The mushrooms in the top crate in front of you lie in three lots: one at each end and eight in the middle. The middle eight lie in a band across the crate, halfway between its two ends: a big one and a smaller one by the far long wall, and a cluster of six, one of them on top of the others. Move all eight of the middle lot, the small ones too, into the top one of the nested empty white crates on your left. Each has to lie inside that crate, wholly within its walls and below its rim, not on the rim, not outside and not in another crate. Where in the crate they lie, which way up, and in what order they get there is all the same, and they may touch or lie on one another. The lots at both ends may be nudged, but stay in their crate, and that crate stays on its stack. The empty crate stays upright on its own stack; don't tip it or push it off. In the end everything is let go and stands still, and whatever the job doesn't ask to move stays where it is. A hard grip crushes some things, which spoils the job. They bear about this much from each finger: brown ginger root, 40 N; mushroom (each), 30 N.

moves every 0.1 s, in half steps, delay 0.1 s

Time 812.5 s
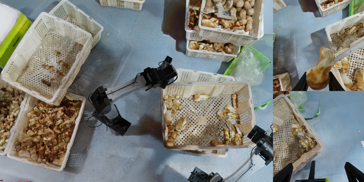C574 R642885307531589534578497438094 L528913391517590540588505453037

L408504535501482502500
L414506532500484500500
L414510530499486498500
L419512530501486497500
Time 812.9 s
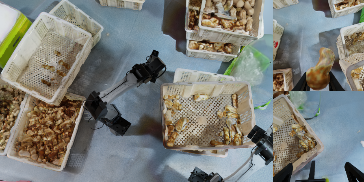C574 R642885307531589534578497438094 L514914399510590542594506465037

L422512533503486496500
L427512533503488496500
L428514534504488494500
L429514536504488494500
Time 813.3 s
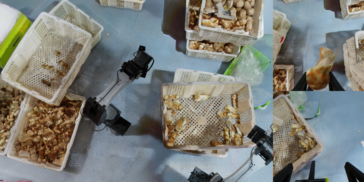C574 R642885307531589534578497438094 L498917406505590543598505479037

L430514535504488494500
L433512536506490495500
L435514535506490495500
L435514535506490495500
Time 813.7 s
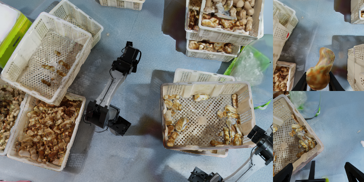C574 R642885307531589534578497438094 L484920413500590543600504491037

L434512538506490495500
L436514542506490495500
L436518542506490495500
L436524542505488496500
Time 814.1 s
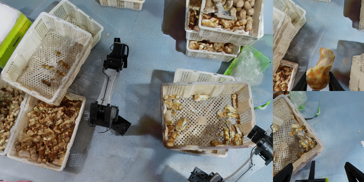C574 R642885307531589534578497438094 L471921419496589545600503503037

L436524542505488496500
L437522545505488497500
L436520546507488497500
L434518547507488497500
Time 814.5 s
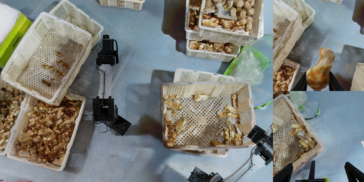C574 R642885307531589534578497438094 L460925424492590544599502513037

L433514550509488496500
L433510554510488497500
L433504559513486498500
L432498561515486499500
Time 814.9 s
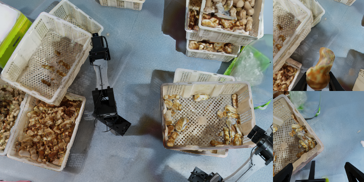C574 R642885307531589534578497438094 L446931430488590541597501525037

L429500560515484499500
L428502559514484498500
L428506559513484498500
L428506559513484498500
